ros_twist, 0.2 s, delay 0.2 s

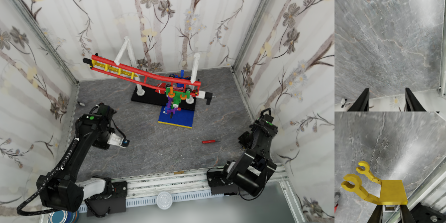R 123 -416 73, 0 -2 -100, -86 -52 1, 23. L 202 274 155, 7 15 -99, -94 33 -1, 48. Camera -129 -4 961, 50 -3 -86, -10 -99 -2

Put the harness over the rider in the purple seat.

right_twist: {linear: {x: 0.001, y: -0.002, z: -0.001}, angular: {x: 0.00, y: 0.00, z: 0.00}}
right_gripper: {position: 0.006}
left_twist: {linear: {x: 0.000, y: 0.000, z: 0.000}, angular: {x: 0.00, y: 0.00, z: 0.00}}
left_gripper: {position: 0.048}
